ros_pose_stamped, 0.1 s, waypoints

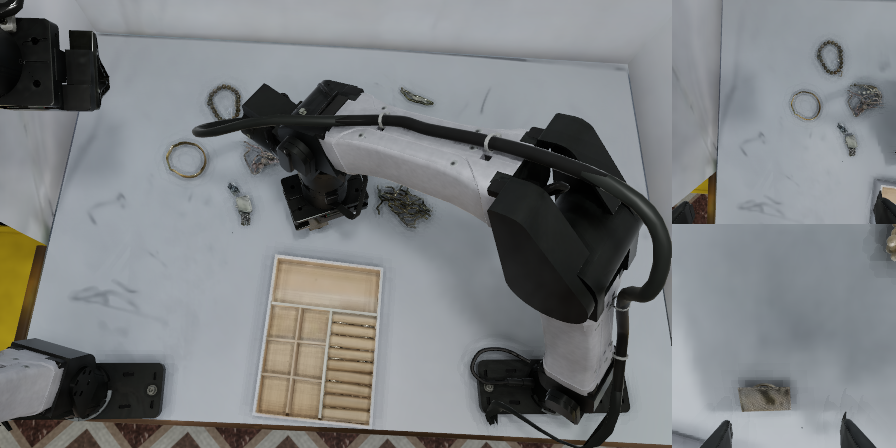R 240 -5 34, -1 -3 -100, 33 -94 2, 54. L 272 254 307, 44 0 -90, -1 -100 0, 92. Camera -1 2 702, 32 -3 -95, -1 -100 3
right_pose: {position: {x: 0.2398, y: -0.0050, z: 0.0338}, orientation: {x: 0.986, y: 0.167, z: -0.008, w: 0.013}}
right_gripper: {position: 0.0545}
left_pose: {position: {x: 0.2722, y: 0.2544, z: 0.3070}, orientation: {x: 0.974, y: -0.005, z: 0.228, w: 0.000}}
left_gripper: {position: 0.0918}

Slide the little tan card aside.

right_pose: {position: {x: 0.2401, y: -0.0001, z: 0.0342}, orientation: {x: 0.985, y: 0.172, z: -0.004, w: 0.006}}
right_gripper: {position: 0.0539}
